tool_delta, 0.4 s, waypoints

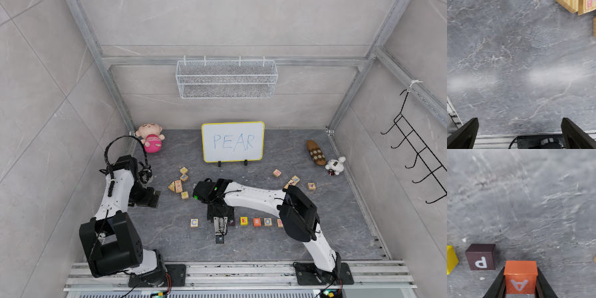R -5 848 316, 0 100 0, -100 0 0, 28. L -306 778 348, 0 100 -1, 100 0 -8, 93. Camera 884, 1 77 63, 100 -1 0

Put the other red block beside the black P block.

R503502538501501499472 L500500500500500500501
